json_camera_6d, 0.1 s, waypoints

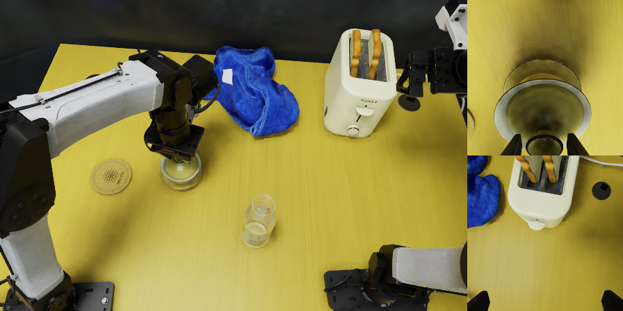R 328 -117 551, -6 5 100, 100 1 6, 95. L -117 3 710, -5 51 86, 96 27 -11, 39. Camera 710, 3 -50 -87
{"right": {"position": [0.328, -0.117, 0.551], "rotation": [0.005, -0.999, 0.047, 0.998, 0.008, 0.061], "gripper": 0.095}, "left": {"position": [-0.117, 0.003, 0.710], "rotation": [0.289, -0.819, 0.496, 0.956, 0.272, -0.108], "gripper": 0.039}}

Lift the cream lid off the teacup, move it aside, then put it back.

{"right": {"position": [0.328, -0.117, 0.551], "rotation": [0.005, -0.999, 0.047, 0.998, 0.008, 0.061], "gripper": 0.095}, "left": {"position": [-0.117, 0.002, 0.708], "rotation": [0.283, -0.822, 0.494, 0.958, 0.267, -0.106], "gripper": 0.055}}
